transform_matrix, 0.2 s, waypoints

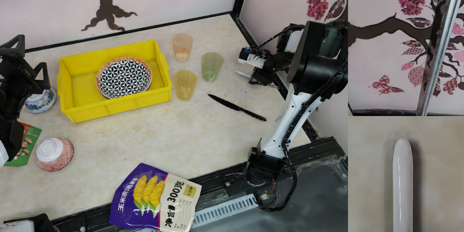R 348 -478 18, 36 17 -92, 71 -69 15, 53. L 405 214 280, 94 -34 3, -1 4 100, 91. Camera -112 -12 711, 48 -15 -87, -29 -96 0
right matrix: 0.605 0.711 0.359 0.348 0.705 -0.688 0.175 -0.478 0.371 0.147 -0.917 0.018; gripper: 0.053
left matrix: 0.345 -0.015 0.939 0.405 0.938 0.036 -0.344 0.214 -0.029 0.999 0.026 0.280; gripper: 0.091

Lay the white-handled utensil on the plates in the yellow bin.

right matrix: 0.612 0.713 0.342 0.346 0.698 -0.690 0.191 -0.474 0.372 0.121 -0.920 0.011; gripper: 0.011
left matrix: 0.345 -0.015 0.939 0.405 0.938 0.035 -0.344 0.214 -0.028 0.999 0.026 0.280; gripper: 0.092
